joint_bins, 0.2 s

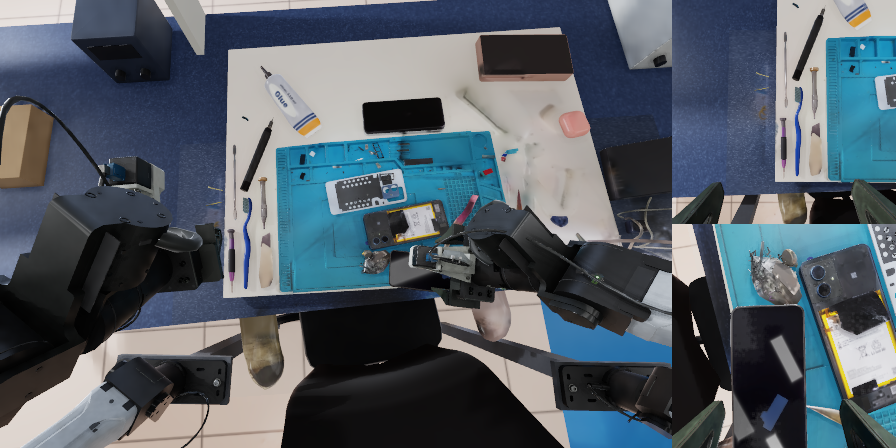R joints 53 98 60 -29 -9 -29, 209 -82 58, 11 41 -91, 99 -13 6, 82. L joints -33 63 63 -67 -17 -36, 226 309 202, 48 3 -88, 9 -100 1, 91. Camera 160 100 608, 22 1 -98, 1 -100 -1

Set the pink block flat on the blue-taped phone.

114 127 129 122 124 118 224 128 128 128 128 128 128 255
